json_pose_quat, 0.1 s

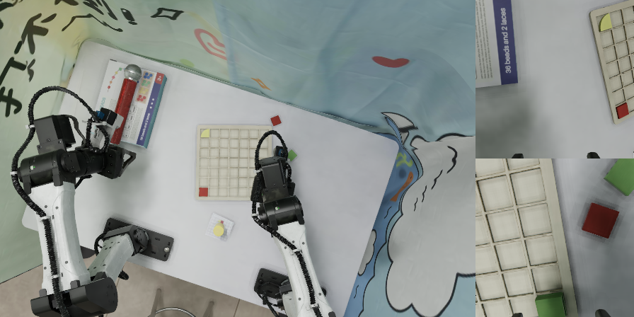R 271 -75 74, 21 7 -98, 14 -99 -4, 44. L 230 292 172, 31 -33 -89, 0 -94 34, 39. Camera 272 18 1034, 4 1 -100, 31 -95 0
{"right": {"position": [0.271, -0.075, 0.074], "rotation": [0.027, -0.991, -0.070, -0.107], "gripper": 0.044}, "left": {"position": [0.230, 0.292, 0.172], "rotation": [0.173, 0.973, 0.026, 0.153], "gripper": 0.039}}

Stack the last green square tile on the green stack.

{"right": {"position": [0.298, -0.094, 0.072], "rotation": [0.004, -0.995, 0.009, -0.099]}, "left": {"rotation": [0.174, 0.972, 0.026, 0.153]}}
